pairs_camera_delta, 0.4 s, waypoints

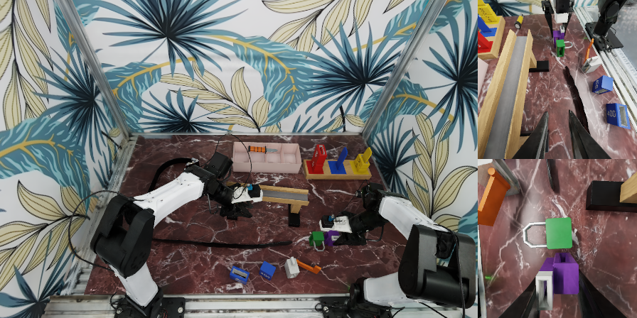R 328 264 838, -42 57 71, 4 -76 64, 43. L 33 169 803, 72 53 45, -16 76 -64, 29. Camera 865, 1 -63 -77

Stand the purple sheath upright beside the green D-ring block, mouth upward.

R: position x=-12 y=+3 z=-4 rotation rx=+1.2 ry=-1.2 rz=-1.4 grip=-43 | L: position x=+0 y=+0 z=+0 rotation rx=+0.0 ry=+0.1 rz=+0.0 grip=+1
